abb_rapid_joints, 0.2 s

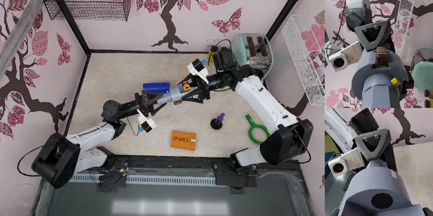R joints 23 85 78 -51 -74 -41, 230 -40 319, -22 95 -23, 95 15 -27, 73. L joints -29 68 20 68 46 71, 207 46 296, 21 -95 24, 0 -24 -97, 59. Camera -130 20 875, 46 3 -89, 3 -100 -2
T_ROB_R: MoveAbsJ [23.0,84.7,77.9,-51.4,-74.4,-41.2], vmax, fine, tool0;
T_ROB_R: g_MoveTo 73.1;
T_ROB_L: MoveAbsJ [-29.4,67.5,20.0,68.4,45.6,71.1], vmax, fine, tool0;
T_ROB_L: g_MoveTo 59.0;

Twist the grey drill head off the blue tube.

T_ROB_R: g_MoveTo 31.8;
T_ROB_L: MoveAbsJ [-29.4,67.7,20.0,68.8,45.6,71.5], vmax, fine, tool0;
T_ROB_L: g_MoveTo 58.5;
